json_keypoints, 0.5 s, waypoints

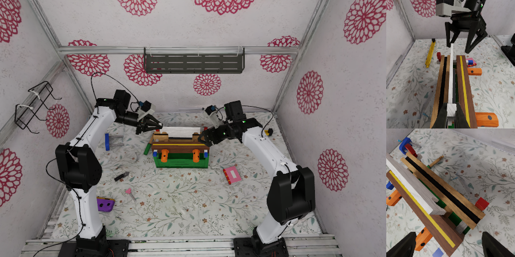R 396 -113 217, 39 60 -70, 65 -72 -25, 83. L 418 88 259, -2 -93 -36, -100 3 -2, 10. Camera -117 -51 881, 64 0 -77, -1 -100 -1
{"right": {"points": [349.3, -185.1, 301.1, 362.7, -76.5, 229.9, 430.0, -150.3, 204.6]}, "left": {"points": [421.0, 200.3, 302.3, 403.4, 89.0, 258.5, 433.1, 88.0, 259.2]}}

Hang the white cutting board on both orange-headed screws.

{"right": {"points": [349.2, -185.1, 301.1, 362.6, -76.3, 230.0, 429.9, -150.1, 204.6]}, "left": {"points": [422.9, 200.7, 284.5, 410.7, 89.8, 239.3, 430.7, 89.1, 240.0]}}
